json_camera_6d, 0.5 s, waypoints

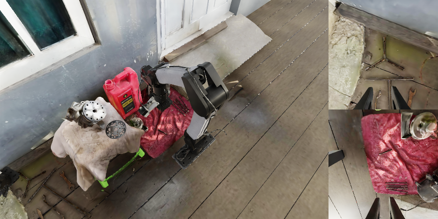R -14 -2 878, 4 55 83, -62 -64 45, 15. L -688 313 791, -42 27 87, 47 -75 46, 29. Camera 1014, -1 -52 -85
{"right": {"position": [-0.014, -0.002, 0.878], "rotation": [-0.783, 0.533, -0.321, -0.621, -0.640, 0.452], "gripper": 0.015}, "left": {"position": [-0.688, 0.313, 0.791], "rotation": [-0.774, -0.604, -0.188, 0.474, -0.750, 0.461], "gripper": 0.029}}

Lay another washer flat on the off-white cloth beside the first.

{"right": {"position": [0.069, -0.005, 1.066], "rotation": [-0.961, 0.258, -0.100, -0.272, -0.822, 0.501], "gripper": 0.015}, "left": {"position": [-0.688, 0.313, 0.791], "rotation": [-0.775, -0.604, -0.188, 0.473, -0.751, 0.461], "gripper": 0.030}}
